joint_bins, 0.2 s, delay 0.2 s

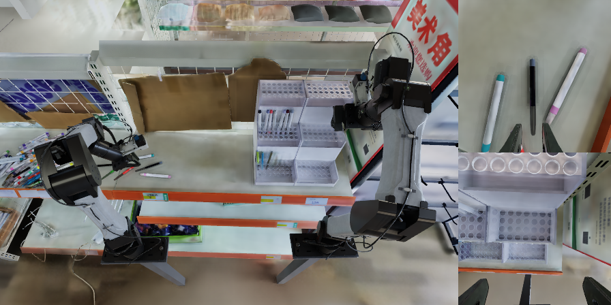R joints -13 76 98 -85 -5 -11, 271 -357 312, 45 -1 -89, -1 -100 0, 92. L joints 22 102 64 -54 30 92, 309 344 62, 16 -47 -87, -94 -35 1, 22. Camera -195 -2 888, 54 0 -84, -2 -100 -1

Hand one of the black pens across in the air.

128 128 128 128 128 128 255 125 131 122 138 128 125 60
